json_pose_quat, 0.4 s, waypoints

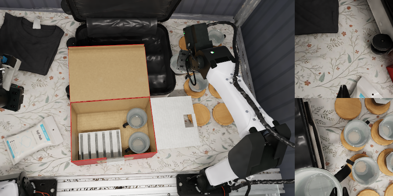R 402 -248 182, 47 -15 -87, -19 -98 7, 8. L 292 306 182, 54 -15 -83, -26 -97 1, 0. Camera 1 7 886, 35 -13 -93, -4 -99 12
{"right": {"position": [0.402, -0.248, 0.182], "rotation": [0.057, 0.963, -0.082, 0.249], "gripper": 0.008}, "left": {"position": [0.292, 0.306, 0.182], "rotation": [0.041, 0.948, -0.125, 0.290], "gripper": 0.000}}

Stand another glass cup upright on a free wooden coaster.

{"right": {"position": [0.549, -0.317, 0.149], "rotation": [0.012, 0.956, -0.022, 0.291], "gripper": 0.000}, "left": {"rotation": [0.041, 0.948, -0.125, 0.291]}}
